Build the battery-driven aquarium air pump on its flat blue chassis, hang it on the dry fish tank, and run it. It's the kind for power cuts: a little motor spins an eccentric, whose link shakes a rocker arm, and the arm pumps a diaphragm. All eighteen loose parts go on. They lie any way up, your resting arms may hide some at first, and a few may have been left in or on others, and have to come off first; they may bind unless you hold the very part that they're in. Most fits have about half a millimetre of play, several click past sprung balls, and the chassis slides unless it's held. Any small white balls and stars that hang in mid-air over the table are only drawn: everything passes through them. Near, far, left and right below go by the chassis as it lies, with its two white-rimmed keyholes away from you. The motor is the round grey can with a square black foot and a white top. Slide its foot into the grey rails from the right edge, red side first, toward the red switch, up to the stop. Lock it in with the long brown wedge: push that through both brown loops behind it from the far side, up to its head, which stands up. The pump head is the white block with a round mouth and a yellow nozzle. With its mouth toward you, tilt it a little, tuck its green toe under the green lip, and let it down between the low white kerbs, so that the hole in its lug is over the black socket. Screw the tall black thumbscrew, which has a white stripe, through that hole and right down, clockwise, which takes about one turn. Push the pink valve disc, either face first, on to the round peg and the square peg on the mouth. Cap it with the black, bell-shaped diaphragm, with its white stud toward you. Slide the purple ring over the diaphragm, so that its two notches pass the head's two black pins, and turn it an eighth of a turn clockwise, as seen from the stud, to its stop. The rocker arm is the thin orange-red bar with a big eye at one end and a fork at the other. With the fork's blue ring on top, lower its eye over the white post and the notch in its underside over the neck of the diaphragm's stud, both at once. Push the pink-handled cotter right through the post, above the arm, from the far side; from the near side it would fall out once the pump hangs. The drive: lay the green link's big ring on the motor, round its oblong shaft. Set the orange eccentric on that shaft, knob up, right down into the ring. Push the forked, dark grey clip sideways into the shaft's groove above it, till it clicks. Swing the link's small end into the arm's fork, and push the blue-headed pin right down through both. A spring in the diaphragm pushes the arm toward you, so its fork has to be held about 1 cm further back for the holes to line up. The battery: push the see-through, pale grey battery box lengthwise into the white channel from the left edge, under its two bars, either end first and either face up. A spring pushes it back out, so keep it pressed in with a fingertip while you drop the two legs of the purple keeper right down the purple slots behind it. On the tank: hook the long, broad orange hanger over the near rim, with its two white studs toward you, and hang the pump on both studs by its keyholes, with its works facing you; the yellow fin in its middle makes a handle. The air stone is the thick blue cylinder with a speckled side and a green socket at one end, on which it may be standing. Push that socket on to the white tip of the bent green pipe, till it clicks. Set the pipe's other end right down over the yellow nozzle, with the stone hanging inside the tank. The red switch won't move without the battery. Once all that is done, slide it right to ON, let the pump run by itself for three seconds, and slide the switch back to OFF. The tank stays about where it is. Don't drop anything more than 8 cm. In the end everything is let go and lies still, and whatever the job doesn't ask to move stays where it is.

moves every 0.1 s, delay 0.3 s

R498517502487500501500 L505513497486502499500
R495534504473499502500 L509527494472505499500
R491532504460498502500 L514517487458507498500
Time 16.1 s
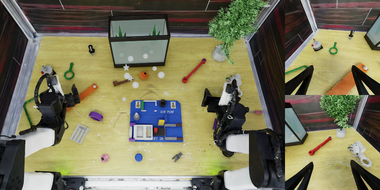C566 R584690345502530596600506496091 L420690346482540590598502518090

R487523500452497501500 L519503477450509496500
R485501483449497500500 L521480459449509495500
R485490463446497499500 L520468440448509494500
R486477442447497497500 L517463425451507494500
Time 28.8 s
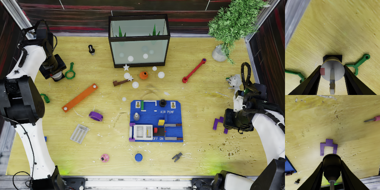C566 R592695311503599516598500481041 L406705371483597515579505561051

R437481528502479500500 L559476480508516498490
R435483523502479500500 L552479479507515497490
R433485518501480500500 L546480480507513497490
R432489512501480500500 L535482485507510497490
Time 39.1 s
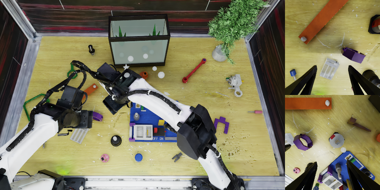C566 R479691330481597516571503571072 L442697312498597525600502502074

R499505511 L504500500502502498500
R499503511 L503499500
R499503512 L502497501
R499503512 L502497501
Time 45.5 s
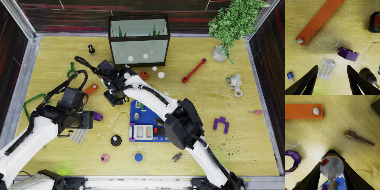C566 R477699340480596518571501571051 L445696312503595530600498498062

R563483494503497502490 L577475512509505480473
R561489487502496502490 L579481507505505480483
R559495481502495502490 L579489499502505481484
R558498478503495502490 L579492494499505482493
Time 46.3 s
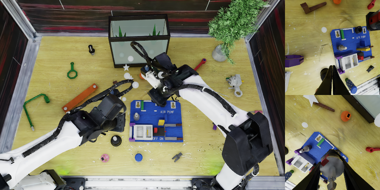C566 R520684335481596522572498569051 L484689311530588538595476481000

R542524462501496501490 L540519494496502495500
R537527461500496501490 L527519499497501496500
R528526466500497501490 L516519503498499496500
R521524472499497502490 L511518503499499496500
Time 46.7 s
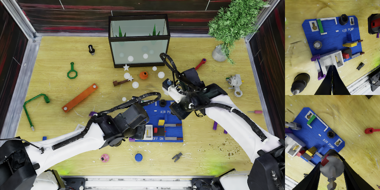C566 R542688322482596523572497569051 L504695304537588529592470474000

R514522479499498502490 L503519500498499499500
R512521481 L494521494496500502500
R504523486498498502490 L490522491494500505500
R499525490498497502490 L485526488493500507500
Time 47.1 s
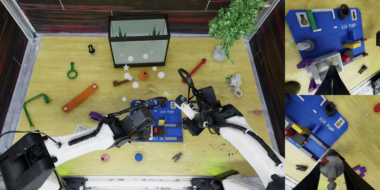C566 R553695311483596522572497569051 L508700303537589527592469475000

R495519496498497502490 L482530486492500509500
R495514498498498502490 L478534484490500510500
R496509499498498502490 L478534484490500510500
R497508498497499502490 L479533484491500510500
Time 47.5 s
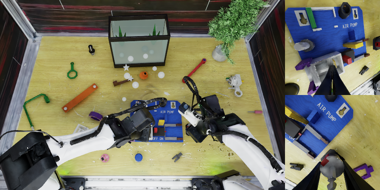C566 R557701305483596521572497569051 L508702303537589527592469475000

R497509496497499501490 L479533483491500510500
R497509495496499501490 L479533483491500510500
R497507496497499501490 L479533484490500510500
R499505496 L479533484490500510500
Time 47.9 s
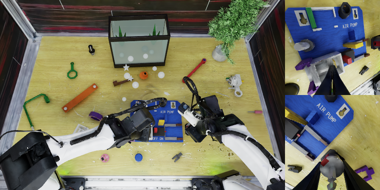C566 R556702306482596522572497570051 L508702303537589527592469475000

R499502498 L479533484491500510500
L479533483491500510500
L479533483490500510500
L479533484490500510500
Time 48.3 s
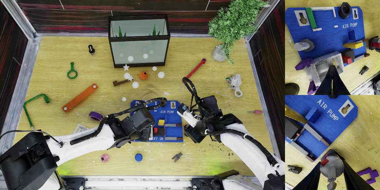C566 R556704305481596520571499570051 L508702303537589527592469475000

R496501498 L479533483490500510500
R491502497499500501490 L479533483491500510500
R487503496 L479533483491500510500
R486503497 L479533483490500510500
R486502498 L479533484491500510500
R486501500499503500490 L479533484490500510500
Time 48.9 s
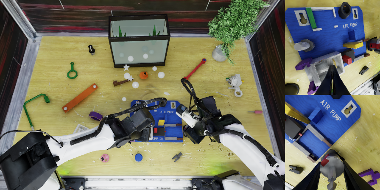C566 R554704305481596519570500572051 L508702303537589527592469475000

R491500501499503500490 L479533483490500510500
R491500501 L479533483491500510500
R490500500 L479533483491500510500
R488501500 L479533483491500510500
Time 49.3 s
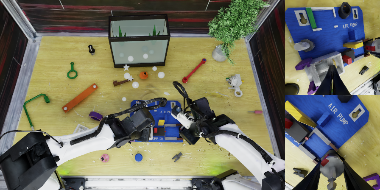C566 R550705304480596518569500572051 L508702303537589527592469475000

R488501500 L479533484491500510500
R488501500 L479533484490500510500
R488501500 L479533484490500510500
R491501500 L479533484491500510500
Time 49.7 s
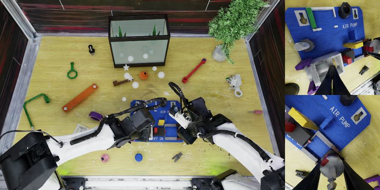C566 R548705304480596518569501572051 L508702303537589527592469475000

R494501500 L479533483491500510500
R497501500 L479533483491500510500
R497501500 L479533484490500510500
R497501500 L479533484490500510500
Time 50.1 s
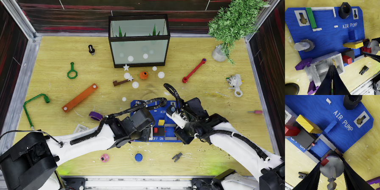C566 R545705304480596518569501572051 L508702303537589527592469475000

R497501500 L479533484491500510500
R497501500 L479533483491500510500
R497501500 L479533483491500510500
R492501500499502500507 L479533484490500510500
R487501500 L479533484491500510500
R483500500 L479533484491500510500
R483500500 L479533483490500510500
R486501500 L479533484490500510500
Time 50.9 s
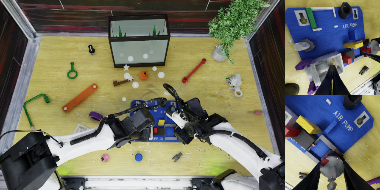C566 R544705304480596518570501572051 L508702303537589527592469475000

R486500500 L479533484490500510500
R487500500 L479533483491500510500
R486500500 L479533483491500510500
R489500500 L479533483491500510500
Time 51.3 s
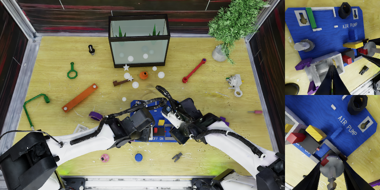C566 R541705304481596518570500571052 L508702303537589527592469475000

R489500500 L479533484490500510500
R489500499 L479533484490500510500
R488500500 L479533484491500510500
R491500499 L479533483491500510500
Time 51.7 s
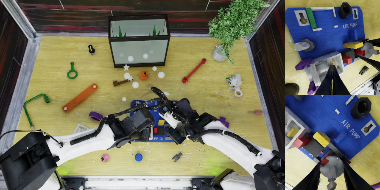C566 R538705304480596518570501571052 L508702303537589527592469475000

R493500500 L479533483491500510500
R493500500 L479533484490500510500
R493500500 L479533484490500510500
R493500500 L479533484491500510500
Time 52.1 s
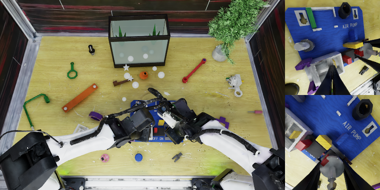C566 R537705304481596518571500571052 L508702303537589527592469475000

R493500500 L480533483491500510500
R493500500 L479533483491500510500
R494500500 L479533484490500510500
R492500500500500501500 L478533484490500510500
R491499501500500502500 L479533484491500510500
R490498501501499503500 L479533483491500510500
R488497502501499504500 L479533483490500510500
R485496503501498506500 L479533484490500510500
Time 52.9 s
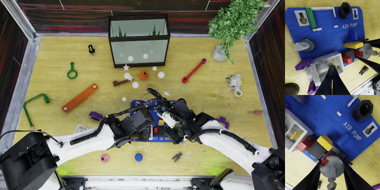C566 R536705304481596518571500571052 L508702303537589527592469475000

R483495503502498507500 L479533483490500510500
R481494504502498507500 L479533483491500510500
R480494504502497508500 L479533483491500510500
R480494504502497508500 L479533483490500510500
R480494504502498508500 L479533484490500510500
R482494504502498507500 L479533484490500510500
R482493504502498507500 L479533483491500510500
R482493504502498507500 L479533483491500510500
R482494504502498507500 L479533483491500510500
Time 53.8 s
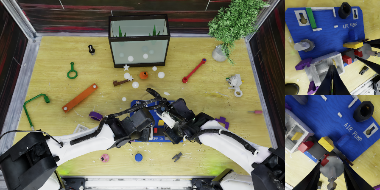C566 R535705304480596519571501571052 L508702303537589527592469475000

R482493504502498508500 L479533484490500510500
R482493504502498507500 L479533484490500510500
R489496503501499505500 L479533484491500510500
R496498502500500502500 L479533483491500510500
R499499501500500501500 L479533483491500510500
R501500501500501500500 L479533484490500510500
L479533484490500510500
L479533484491500510500
R501500501500501500514 L479533483491500510500
R501500501500501500512 L479533483491500510500
R501500501500501500507 L479533484490500510500
L479533484490500510500
L479533484491500510500
L479533483491500510500
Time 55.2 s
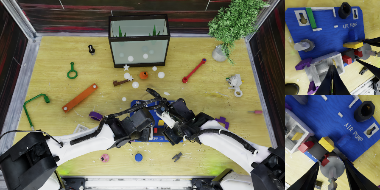C566 R535705304480596518571501571063 L508702303537589527592469475000

L479533483491500510500
L479533484490500510500
R504492496499500499500 L483527487492500508500
R508485491498500498500 L487521490494500507500
R509475490 L492514493496500504500
R507466493 L496507497498500502500
R511469494501498501500 L497504498499500501500
R519478490 L499501500500500501500
R534488480499497499500 L495493499499499502500
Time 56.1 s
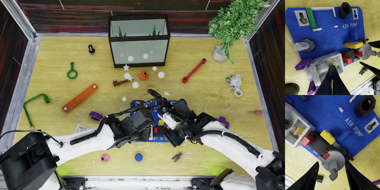C566 R537702302481597516571502570063 L508702303537589527592469475000

R543494472499495498500 L491484499498498503500
R545501466498495498500 L487472510502494502514
R540503465498495498500 L487461524506490499508
R529505471498496499500 L483460546510482499518
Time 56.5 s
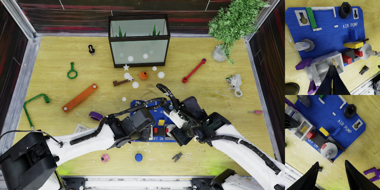C566 R541695302480596519572501569063 L508702303537589527592470475000

R521505476498496499500 L476465563511476502511
R512505483498496499500 L468476571510473506519
R505504488498496500500 L464486571508472509512
R502503491498496500500 L459499567506472512516
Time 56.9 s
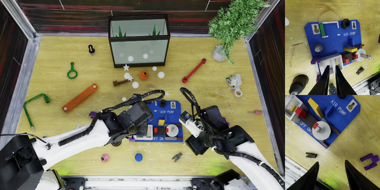C566 R555695293481596521573500568063 L504692310532588534594472483017

R501502493498497500500 L455506564504473513510
R501502494498497500500 L452510561503474514506
R501502494498497500500 L450513560502474514500
R501501495 L455518550501478513500
